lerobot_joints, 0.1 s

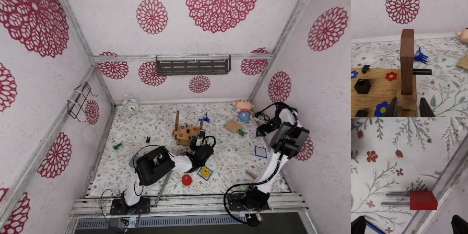R joints -32 132 113 -67 -8 -59, 406 -532 63, 14 8 -99, 46 -89 0, 94. L joints -64 121 65 34 -52 -18, 341 -92 128, 96 -18 -22, -18 -98 0, 25. Camera -133 65 891, 64 -1 -77, -3 -100 -1
{"right_j1.pos": -32.2, "right_j2.pos": 132.3, "right_j3.pos": 112.7, "right_j4.pos": -66.8, "right_j5.pos": -8.0, "right_j6.pos": -59.1, "right_grip.pos": 95, "left_j1.pos": -64.0, "left_j2.pos": 120.6, "left_j3.pos": 64.6, "left_j4.pos": 34.2, "left_j5.pos": -51.5, "left_j6.pos": -17.6, "left_grip.pos": 26}

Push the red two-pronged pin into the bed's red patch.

{"right_j1.pos": -31.8, "right_j2.pos": 133.0, "right_j3.pos": 110.1, "right_j4.pos": -63.1, "right_j5.pos": -8.3, "right_j6.pos": -59.2, "right_grip.pos": 96, "left_j1.pos": -64.0, "left_j2.pos": 120.6, "left_j3.pos": 64.6, "left_j4.pos": 34.2, "left_j5.pos": -51.5, "left_j6.pos": -17.6, "left_grip.pos": 26}
